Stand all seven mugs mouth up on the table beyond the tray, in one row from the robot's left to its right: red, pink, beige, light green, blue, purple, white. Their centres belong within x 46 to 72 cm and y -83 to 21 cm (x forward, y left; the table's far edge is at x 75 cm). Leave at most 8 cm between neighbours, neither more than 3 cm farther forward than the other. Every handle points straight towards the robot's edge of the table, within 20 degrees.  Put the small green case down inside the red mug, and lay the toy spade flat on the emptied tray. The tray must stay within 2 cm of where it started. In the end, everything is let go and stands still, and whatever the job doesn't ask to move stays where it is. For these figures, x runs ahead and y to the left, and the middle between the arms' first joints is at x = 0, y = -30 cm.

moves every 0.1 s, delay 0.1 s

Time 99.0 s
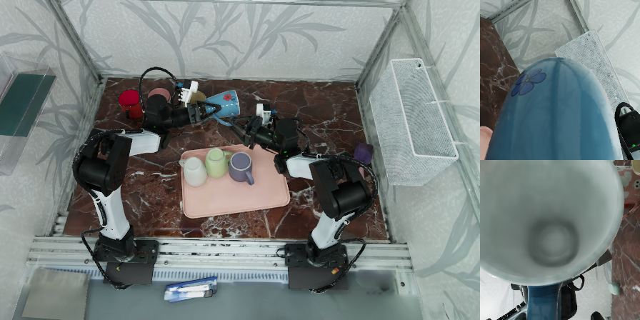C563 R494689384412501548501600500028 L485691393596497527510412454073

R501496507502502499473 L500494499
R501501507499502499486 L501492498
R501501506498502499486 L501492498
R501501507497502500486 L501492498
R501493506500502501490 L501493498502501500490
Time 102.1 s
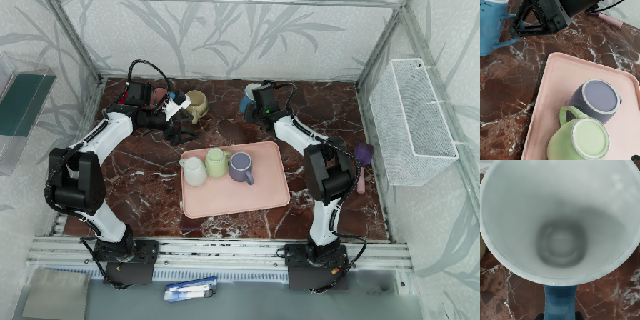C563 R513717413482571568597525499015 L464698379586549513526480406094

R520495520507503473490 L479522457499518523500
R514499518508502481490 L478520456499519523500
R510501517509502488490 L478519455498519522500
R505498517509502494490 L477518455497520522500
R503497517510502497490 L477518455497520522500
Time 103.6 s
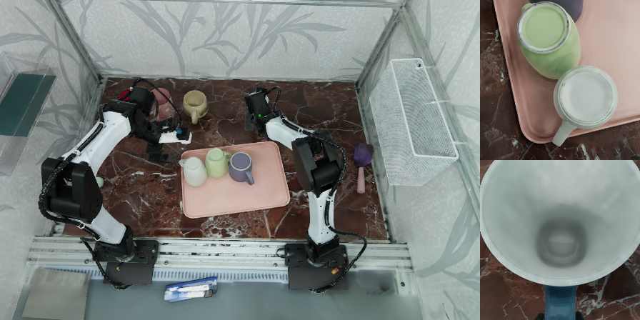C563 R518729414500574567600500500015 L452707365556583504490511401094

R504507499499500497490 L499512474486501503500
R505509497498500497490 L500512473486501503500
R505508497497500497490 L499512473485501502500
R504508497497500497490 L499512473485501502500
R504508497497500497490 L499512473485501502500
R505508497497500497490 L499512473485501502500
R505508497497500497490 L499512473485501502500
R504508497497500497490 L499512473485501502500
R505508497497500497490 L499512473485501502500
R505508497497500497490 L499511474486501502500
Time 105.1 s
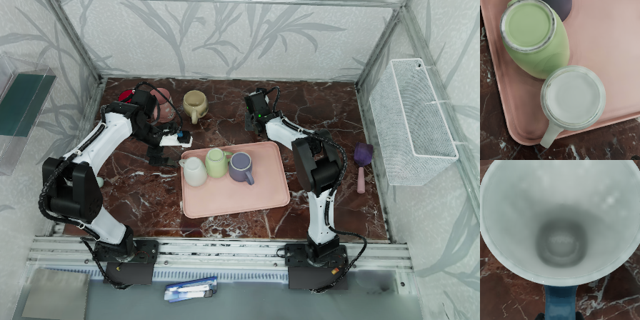C563 R518729414500574567600500500015 L452709362555584499489507401094

R504508498497501498490 L499505487492500501500
R504508497497501498490 L499505487492500501500
R504508497497501498490 L499505487492500501500
R504508497497501498490 L499505487492500501500
R504508497497501498490 L499505487492500501500
R504508497497501498490 L499505489493500501500
R504508497497501498490 L500504492494500501500
R504508498497500498490 L500504495496500500500
R504507498497500498490 L500503497497500500500
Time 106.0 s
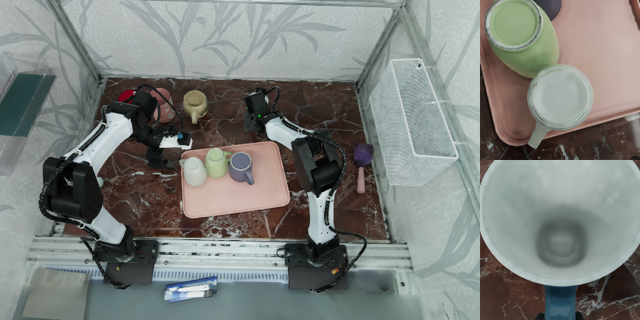C563 R518729414501574567600499500015 L451710360554584495488502401094

R504507497497500498490 L500502498
R504507497497500499490 L500502499
R504507496497500499490
R504502497497500499490 L503510499
R504497496497500499490 L506519498497500500500
R504497496497500499490 L511528498497499499500
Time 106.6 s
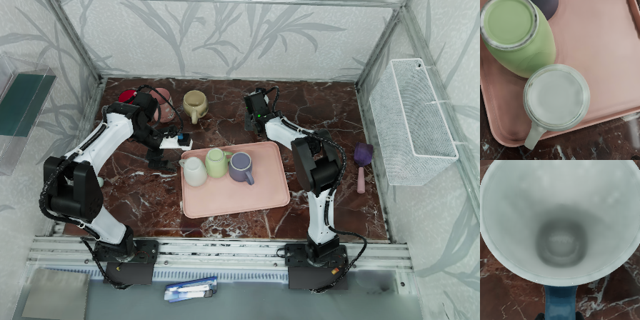C563 R518729414501574567600499500015 L452712358553584493488499401094

R504498496 L516532501
R504498497 L519531504
R504498497 L521529507502498499500
R504498497 L520525510503498499500
R504498497 L517523510503498499500
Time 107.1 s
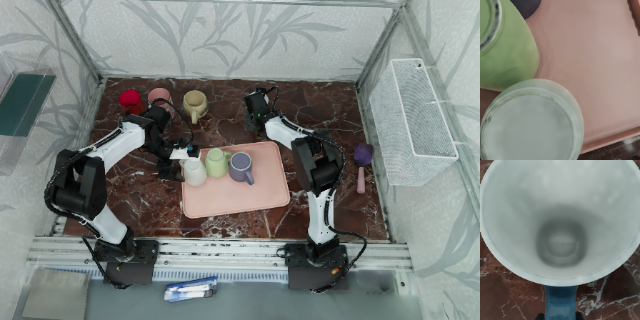C563 R518729414501574567600499500015 L458724355553584489486496401094

R504498497 L513519510503497499500
R503498497 L510518507502498499500
R502498497499500499533 L507511508502498500460
R501498497499500499533 L504506507502498500460
R500497499500500500525 L502503504501498500460
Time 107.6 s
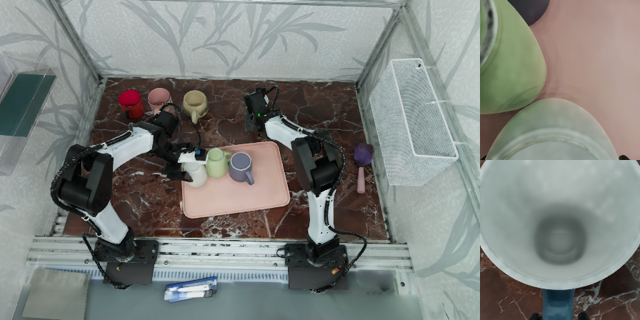C563 R519731412503578563600496500046 L462729357554584491487498401075

R498492505504500502500 L501503503501499500460
R497490509505500503500 L501504503500499500460
R496489510506500503500 L501504502500499501460
R495483505506500503500 L502494503501499500490
R495477501506500503500 L503484504
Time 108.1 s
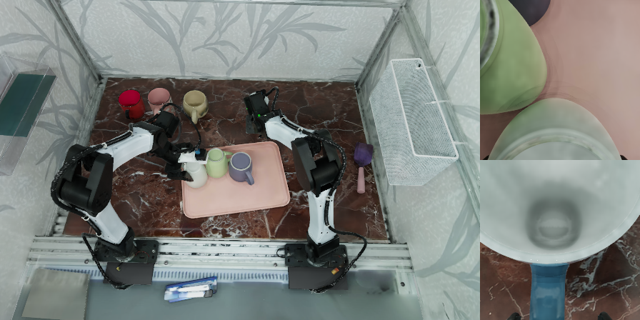C563 R520732410504579561600495500046 L462729357554584491488498401075

R495468494507500503500 L502471506501498499490
R496458488508500504500 L501457508500496499490
R490443484511503507530 L497443514498491499490
R485434484515505511530 L493434517496487499490
R480435487517508514516 L488432514493482500490
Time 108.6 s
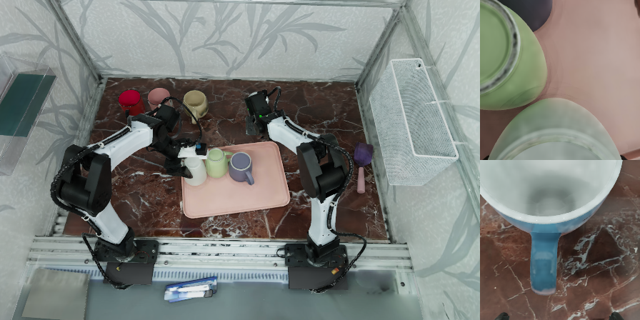C563 R519723404503579562600497500076 L462719359553584489492493401075

R480442489518511516500 L482435510490478501490
R479449494518513518500 L481441504488475500490
R479453496519514519500 L482445502487474499490
R477453499520514521500 L486450503488473496490
R476450500522514523500 L491451505489473493490
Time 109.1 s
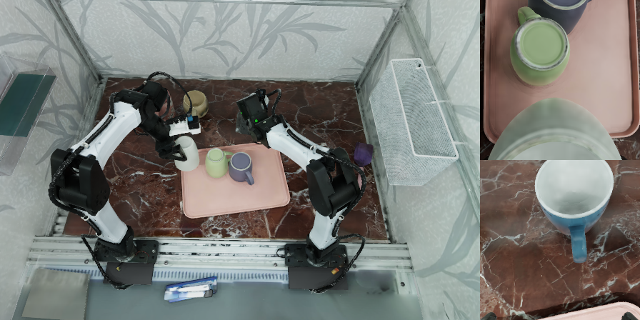C563 R512710398500571570599511489076 L456701363552585493520479404075

R475448500523514524500 L497455507491473489490
R475448499523514524500 L501455509493473486490
R474448497523514525500 L506457512494474483490
R475449495523514525500 L509456516496475481490
R477450491523514526500 L513457520498476479490
